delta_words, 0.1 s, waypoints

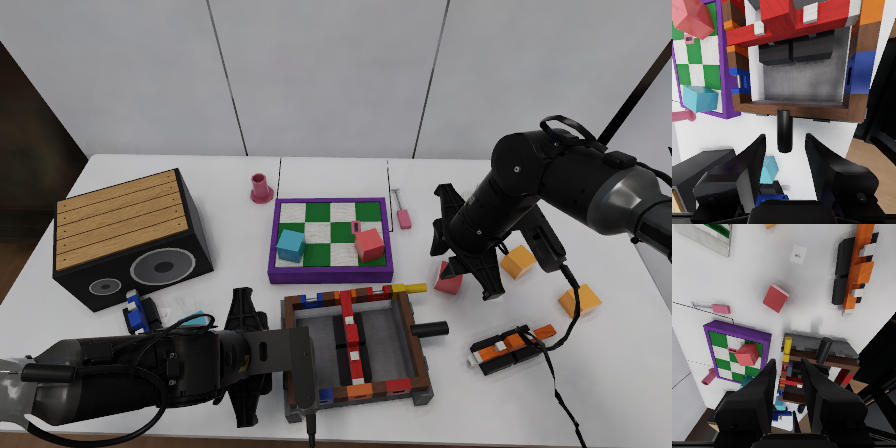R 157 474 293, -17 98 9, 24 13 -96, 32. L -107 545 187, 12 93 36, 10 35 -93, 50. Camera 637, 0 79 61, 100 0 0

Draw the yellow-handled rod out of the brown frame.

R left 9 down 17 away 4 tipnear 4 cw 3 L right 2 down 9 away 3 tipaway 0 open 1
